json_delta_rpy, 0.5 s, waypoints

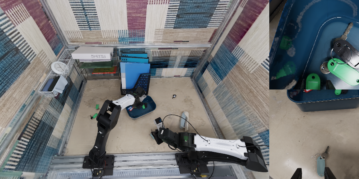R 149 -69 111, 53 45 -72, 46 -87 -20, 34. L 419 23 24, 32 -19 -93, -71 -69 -10, 34. Camera -96 68 892, 62 -1 -78, -3 -100 -1

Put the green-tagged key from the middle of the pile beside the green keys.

{"right": {"position": {"x": -1.8, "y": -1.4, "z": -0.9}, "rotation": {"roll": 0.4, "pitch": -0.1, "yaw": 0.5}}, "left": {"position": {"x": 1.4, "y": 1.2, "z": -7.0}, "rotation": {"roll": -0.9, "pitch": 0.5, "yaw": -1.0}}}
